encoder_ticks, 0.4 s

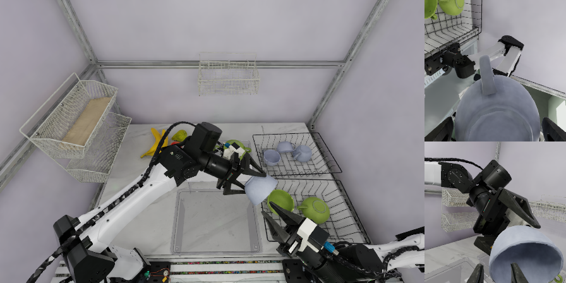R joints 98 25 21 27 51 -26, 101 -89 343, 69 68 25, 66 -73 14, 27. L joints -43 87 88 -38 56 -70, 179 -62 340, -26 -90 -34, 10 -38 92, 83. Camera -55 59 796, 64 -1 -76, -1 -100 1
3160,2335,2288,2353,2629,1750,27,1557,3034,3045,1613,2689,1254,83

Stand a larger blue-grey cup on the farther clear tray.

3109,2388,2316,2156,2785,2013,33,1596,3141,3216,1373,2646,1605,43
